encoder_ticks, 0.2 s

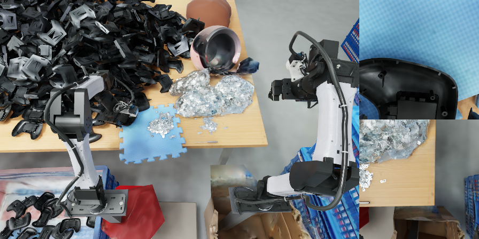R joints -13 78 98 -84 -6 -10, 278 -355 310, 46 1 -89, -1 -100 -2, 92. L joints -1 118 85 -59 17 107, 376 256 40, -3 -29 -96, -95 29 -6, 84. Camera -192 21 886, 55 -2 -84, -2 -100 1
1900,2935,3163,1095,1979,1930,92,2041,3394,3015,1381,2247,3268,84

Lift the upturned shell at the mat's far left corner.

1900,2935,3163,1095,1979,1930,92,2041,3401,3008,1388,2242,3263,84
